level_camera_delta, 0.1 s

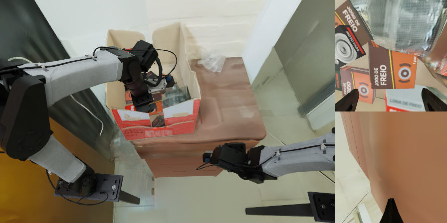R 217 719 220, 3 82 58, -6 -58 82, 0. L -99 569 367, 11 98 18, 28 14 -95, 92. Camera 649, -3 87 48, 100 4 0

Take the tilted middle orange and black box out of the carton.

R489489513504501504501 L502508499501501500501
